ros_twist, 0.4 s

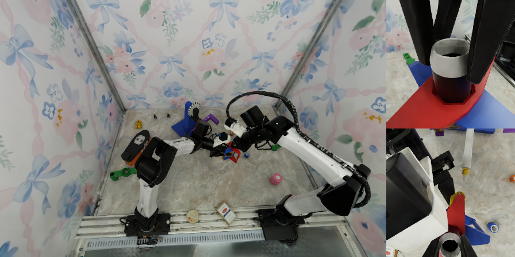R 275 -105 232, 32 32 -89, 70 -71 -1, 21. L 280 -92 156, -24 -93 -26, -97 25 0, 29. Camera -123 113 859, 62 -3 -78, -5 -100 1

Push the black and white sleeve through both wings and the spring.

right_twist: {linear: {x: 0.000, y: 0.002, z: -0.028}, angular: {x: 0.01, y: 0.00, z: 0.00}}
right_gripper: {position: 0.000}
left_twist: {linear: {x: 0.001, y: -0.001, z: 0.000}, angular: {x: 0.00, y: 0.00, z: 0.00}}
left_gripper: {position: 0.000}
